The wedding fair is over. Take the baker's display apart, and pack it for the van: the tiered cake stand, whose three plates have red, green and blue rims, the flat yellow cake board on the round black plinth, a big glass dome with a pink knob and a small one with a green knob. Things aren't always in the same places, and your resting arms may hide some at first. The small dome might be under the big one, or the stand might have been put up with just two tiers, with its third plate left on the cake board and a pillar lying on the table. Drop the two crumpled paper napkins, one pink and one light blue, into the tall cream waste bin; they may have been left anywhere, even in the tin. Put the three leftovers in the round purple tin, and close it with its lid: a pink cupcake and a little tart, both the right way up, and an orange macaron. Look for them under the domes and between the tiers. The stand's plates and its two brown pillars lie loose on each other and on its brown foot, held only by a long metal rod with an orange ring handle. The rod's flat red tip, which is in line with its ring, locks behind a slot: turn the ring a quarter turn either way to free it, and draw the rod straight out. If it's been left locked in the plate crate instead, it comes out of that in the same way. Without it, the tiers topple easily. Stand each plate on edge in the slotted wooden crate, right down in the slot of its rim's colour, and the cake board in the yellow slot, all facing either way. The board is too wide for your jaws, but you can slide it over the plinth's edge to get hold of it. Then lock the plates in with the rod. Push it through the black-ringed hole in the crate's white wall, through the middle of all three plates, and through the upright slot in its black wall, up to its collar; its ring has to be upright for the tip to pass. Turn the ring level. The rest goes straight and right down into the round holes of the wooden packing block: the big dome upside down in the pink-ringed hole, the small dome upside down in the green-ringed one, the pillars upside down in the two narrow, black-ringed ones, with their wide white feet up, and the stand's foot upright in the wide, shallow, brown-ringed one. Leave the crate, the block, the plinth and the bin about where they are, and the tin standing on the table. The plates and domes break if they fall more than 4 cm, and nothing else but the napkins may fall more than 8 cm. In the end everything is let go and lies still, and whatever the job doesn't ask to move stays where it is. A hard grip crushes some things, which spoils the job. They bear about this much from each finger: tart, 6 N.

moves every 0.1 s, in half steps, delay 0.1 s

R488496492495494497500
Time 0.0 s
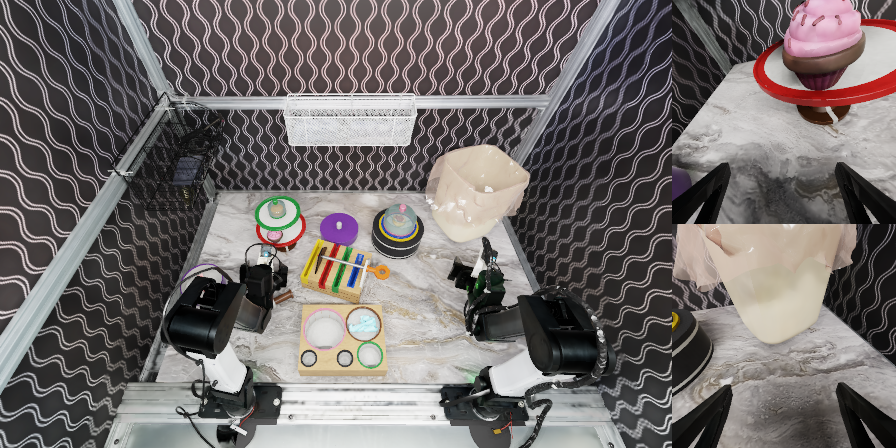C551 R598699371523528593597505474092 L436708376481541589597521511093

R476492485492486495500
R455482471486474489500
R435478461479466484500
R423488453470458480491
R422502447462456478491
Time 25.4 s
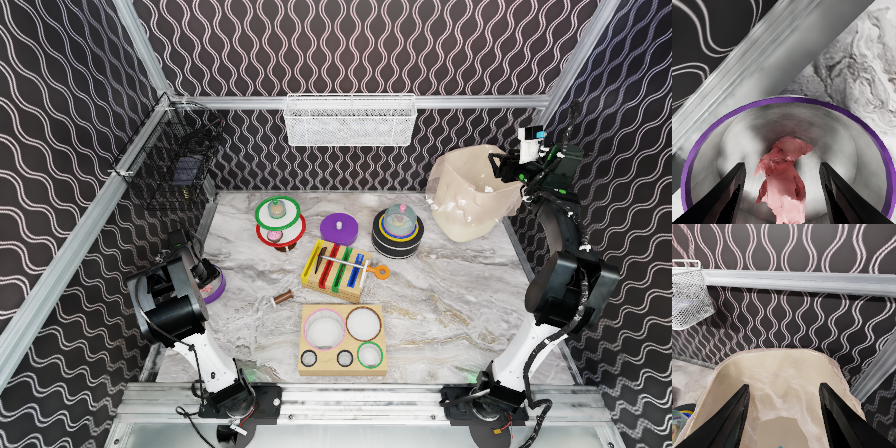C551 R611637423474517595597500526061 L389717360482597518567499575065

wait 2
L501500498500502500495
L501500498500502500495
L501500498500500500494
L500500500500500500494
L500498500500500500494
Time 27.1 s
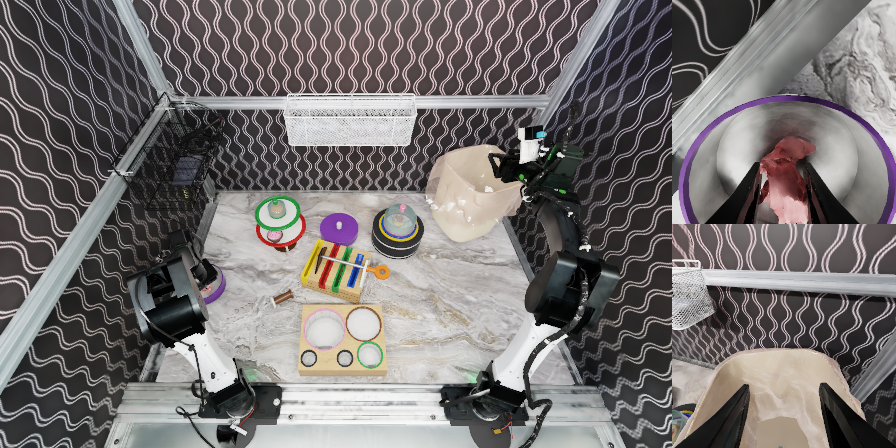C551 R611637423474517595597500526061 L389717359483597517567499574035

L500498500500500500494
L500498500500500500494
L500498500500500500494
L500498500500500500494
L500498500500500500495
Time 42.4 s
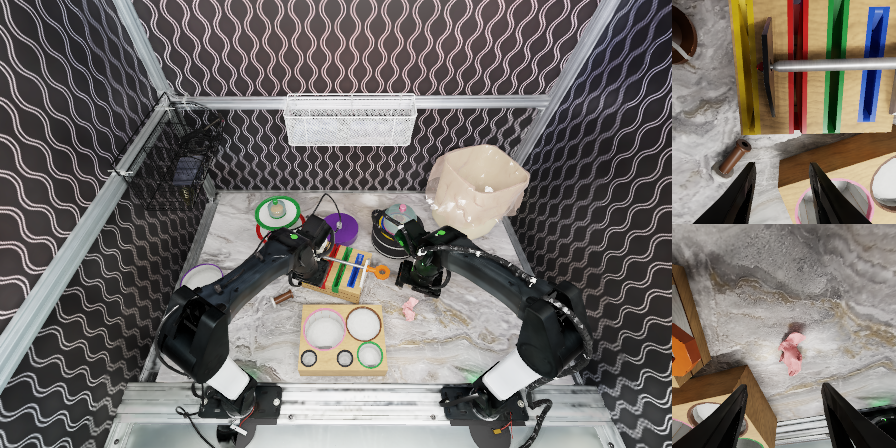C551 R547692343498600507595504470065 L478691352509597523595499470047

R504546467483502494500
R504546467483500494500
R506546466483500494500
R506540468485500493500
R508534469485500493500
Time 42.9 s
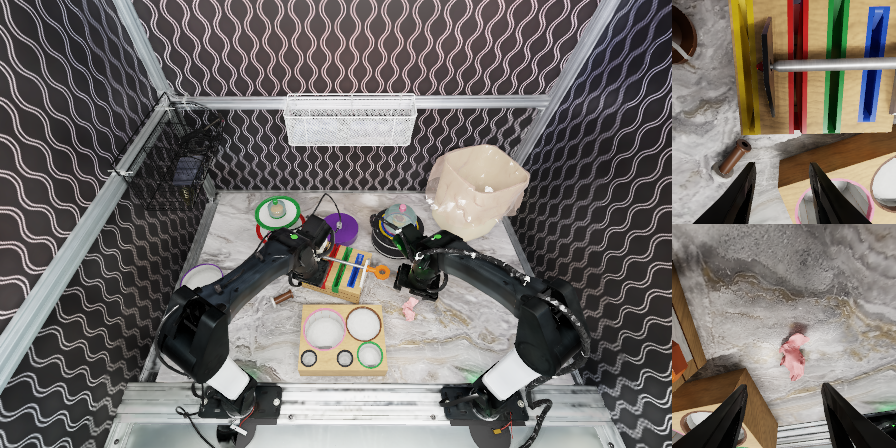C551 R546696343498600506595504469065 L478691352509597523595499470047

R508530469485500493500
R511528469484502492500
R512528467484500492500
R512528467484500492500
R510524470485500493500
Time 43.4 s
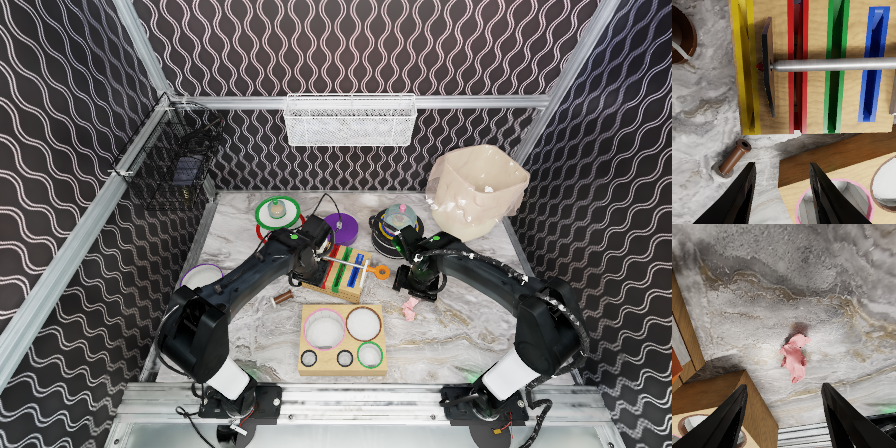C551 R546697342499600504595503469065 L478691352509597523595499470047

R507514478489500495500
R506506487492500497500
R505502492
R503502495
hold
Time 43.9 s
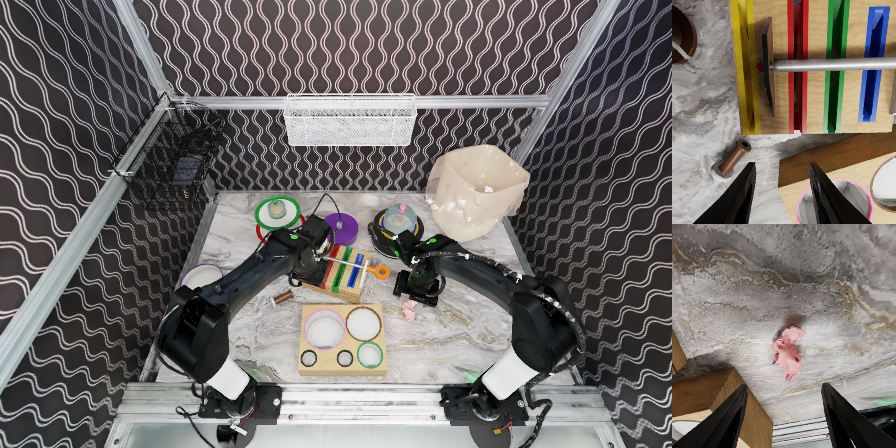C551 R547699339500600500595500469065 L478691352509597523595499470047

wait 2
R502510501
R503518499500496500500
R503538502
R502548508503494502500
R499540513505494503500
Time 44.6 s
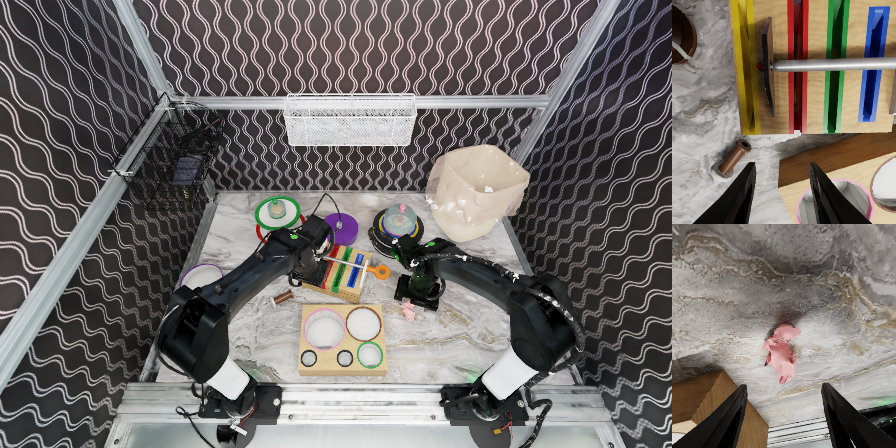C551 R548704337503600496595496470065 L478691352509597523595499470047

R494532517507494504500
R490526522508496505500
R491528521508496505500
R494526517507498504500
R494520517507498504500
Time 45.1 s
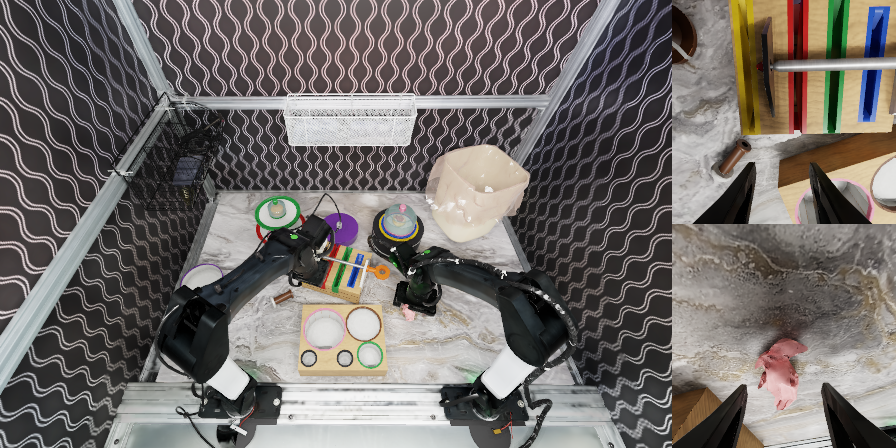C551 R548711337502600496596497472065 L478691352509597523595499470047

R494516517507498504500
R495516516507498504500
R496518514505498503500
R496516514505498503500
R496510514505498503500
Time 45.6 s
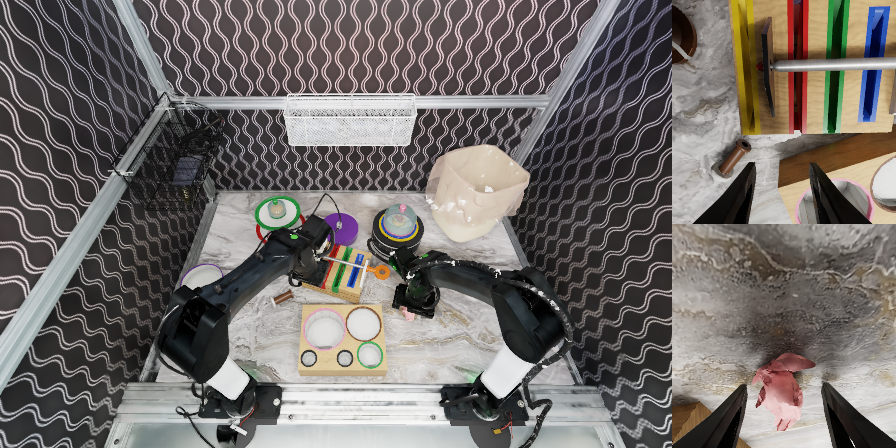C551 R548715337502600497596497472065 L478691352509597523595499470047

R496504514505498503500
R497500512505498503500
R497498512
R498500511
R498498511
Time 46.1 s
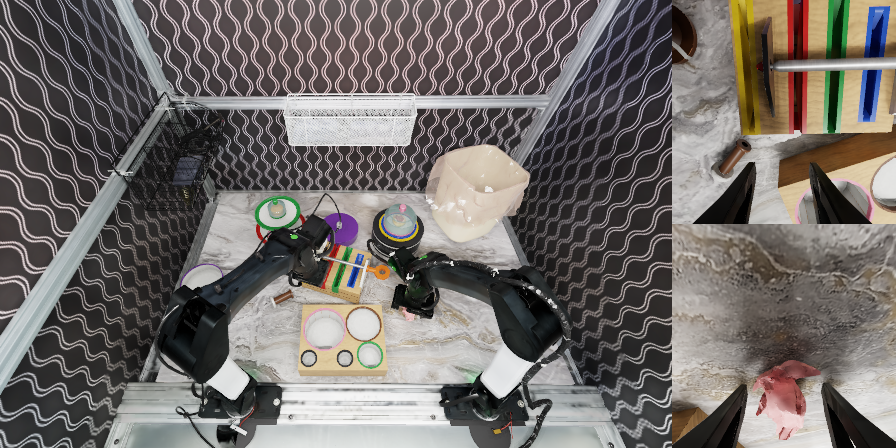C551 R548715338501600498596498472065 L478691352509597523595499470047

R499498509
R500498507
R500498504
hold
hold
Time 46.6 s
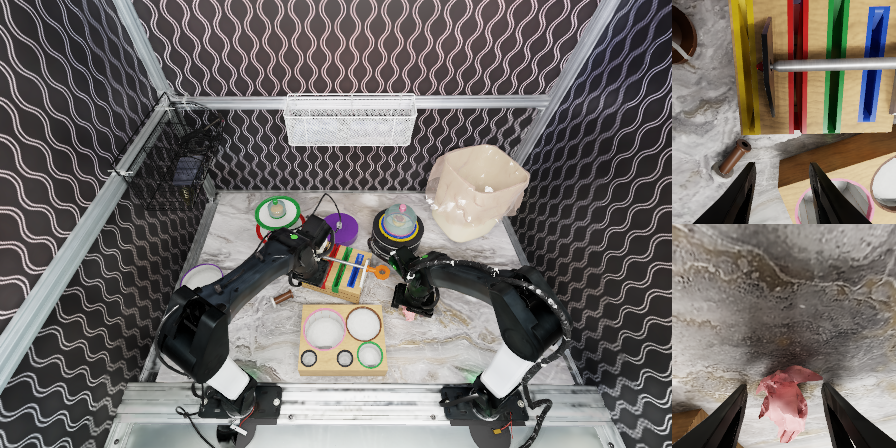C551 R548715339501600499596499473065 L478691352509597523595499470047

hold
R499500502501500498495
R499500502500500500495
R499498502500500500494
R500500500500500500494
R499500502500500500494
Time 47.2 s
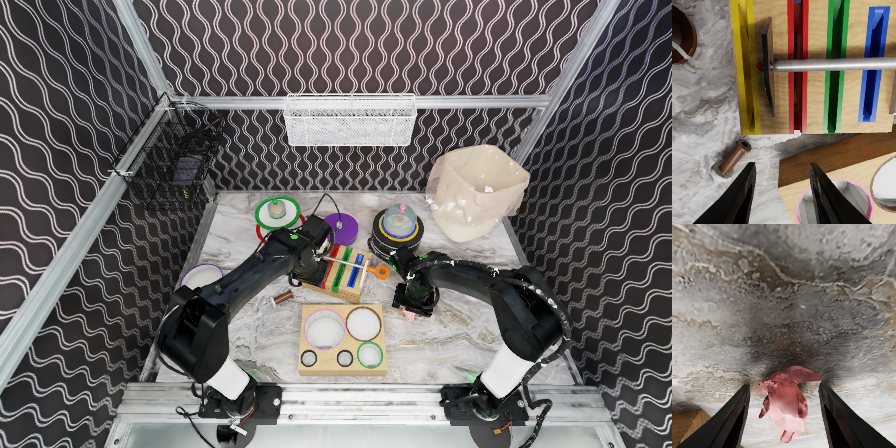C551 R548715339501600499596499473058 L478691352509597523595499470047

R499500502500500500494
R499500502500500500494
R499500502500500500494
R499498502500500500494
R500500500500500500494
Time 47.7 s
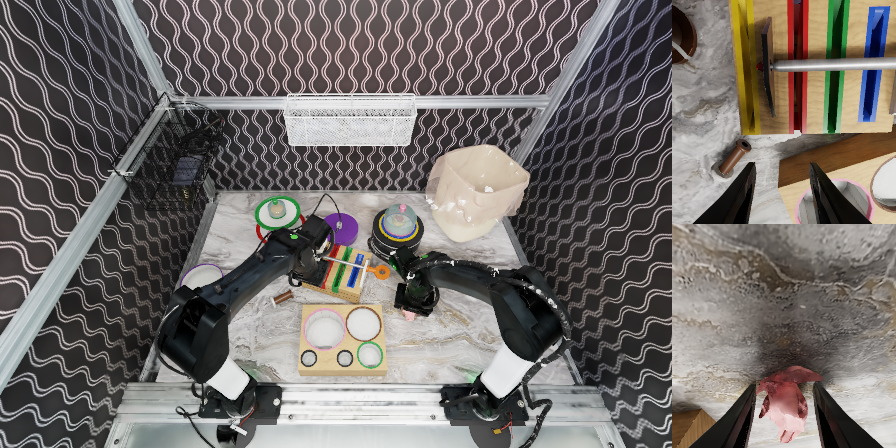C551 R548715339501600499596499473048 L478691352509597523595499470047

R499498502500500500494
R499498502500500500494
R499498502500500500494
R499498502500500500494
R499498502500500500494
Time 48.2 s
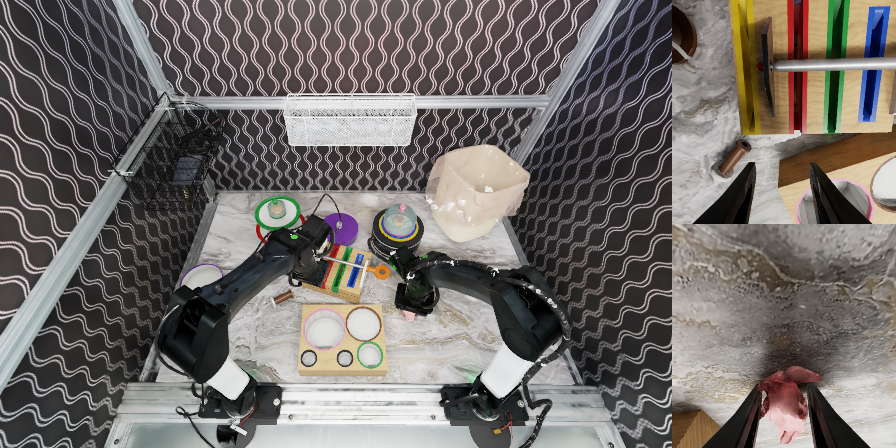C551 R548715339501600499596499473037 L478691352509597523595499470047

R499498502500500500494
R500498500500500500494
R500498500500500500494
R501500498500500500494
R501500498500500500494
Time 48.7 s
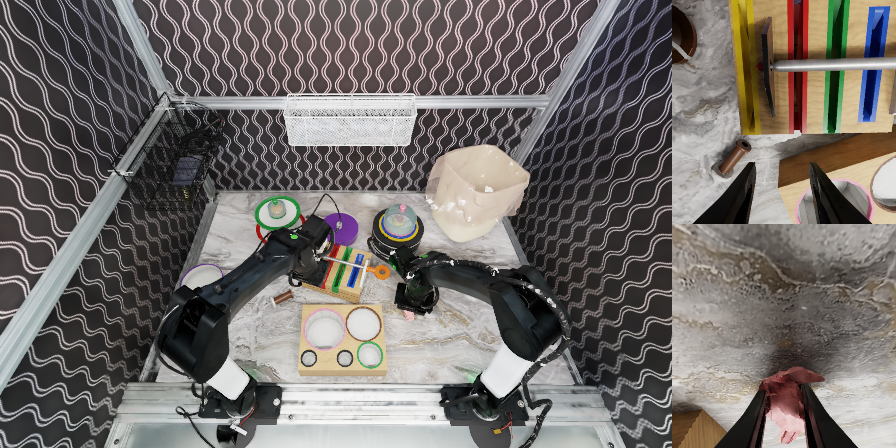C551 R548715339501600499596499473028 L478691352509597523595499470047

R500500500500500500494
R501500498500500500495
R501500498500500500495
R501486498500500500507
R501472498
R501448503
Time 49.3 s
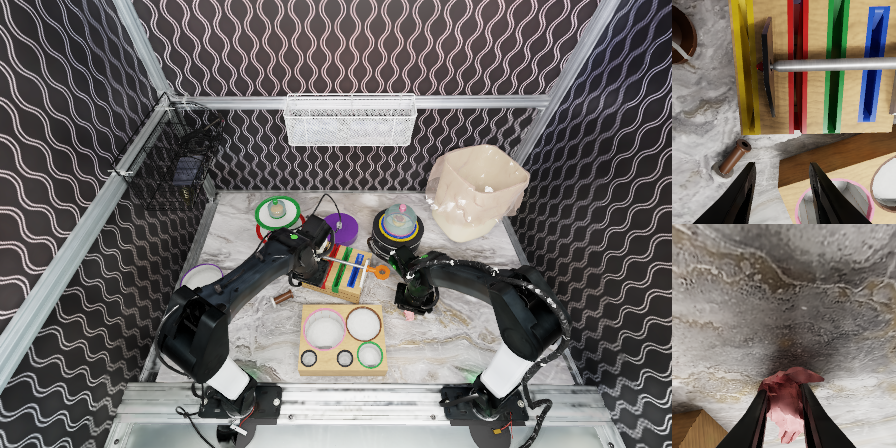C551 R548715339501600499596499473028 L478691352509597523595499470047

R501428503
R505418508
R511418509
R517422514502500501500
R521424516
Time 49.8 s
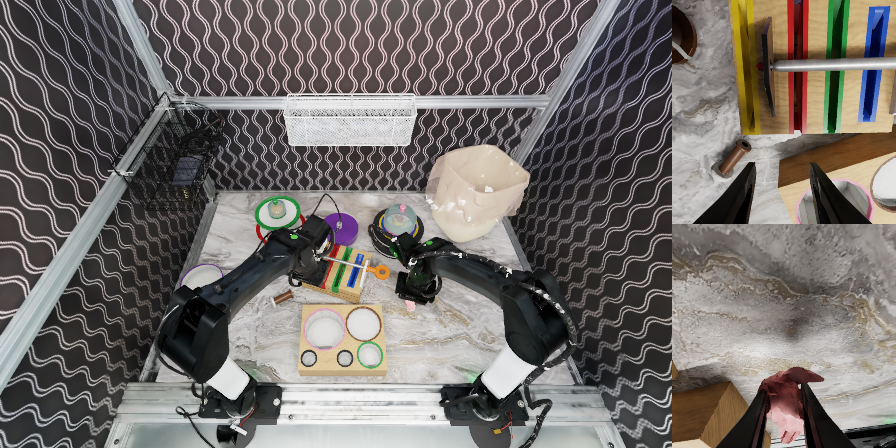C551 R547702343500600500596500472028 L478691352509597523595499470047

R523418524505498503500
R522414529507496504500
R524412537511496505500
R524412540513494506500
R525416547515494507500
